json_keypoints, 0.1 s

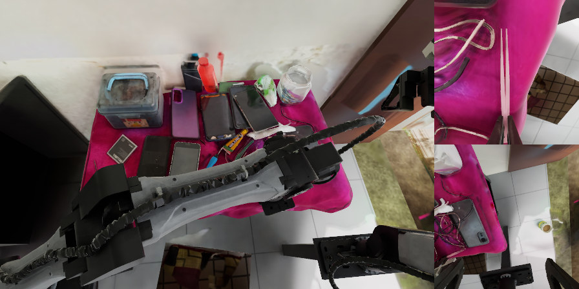R 251 -399 213, 22 -5 -97, -23 -97 0, 92. L 148 -146 14, 3 -11 -99, -98 -21 -1, 6. Camera 46 1 558, 41 -6 -91, -8 -100 4
{"right": {"points": [224.6, -392.0, 329.7, 264.1, -344.0, 212.7, 238.4, -453.2, 213.0]}, "left": {"points": [144.5, -133.0, 132.8, 135.3, -149.0, 13.5, 161.1, -143.4, 13.7]}}

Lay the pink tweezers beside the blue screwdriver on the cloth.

{"right": {"points": [224.7, -392.0, 329.9, 264.3, -343.8, 213.0, 238.5, -453.4, 213.3]}, "left": {"points": [143.2, -125.3, 157.5, 138.7, -144.7, 38.8, 158.2, -140.3, 39.0]}}
